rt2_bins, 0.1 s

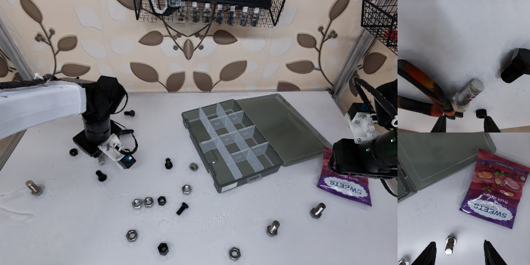R 296 -345 142, 40 -6 -91, -14 -99 0, 49. L 431 252 53, 21 30 -93, -82 57 0, 38. Camera 10 -13 571, 68 -2 -74, -3 -100 0

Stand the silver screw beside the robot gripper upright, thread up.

0 128 128 128 128 128 128 121 128 130 124 128 128 128 155
